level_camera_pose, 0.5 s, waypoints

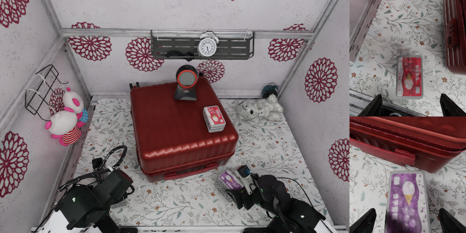R 250 764 287, -46 64 61, 80 0 60, 87. L -222 699 251, -18 81 56, 95 0 31, 79. Camera 879, 1 77 64, 100 -1 0
R562691322454564561580500560087 L445675313482581556595500531079

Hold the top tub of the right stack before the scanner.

R553645344471533590595500531088 L445675313481581556595500531080
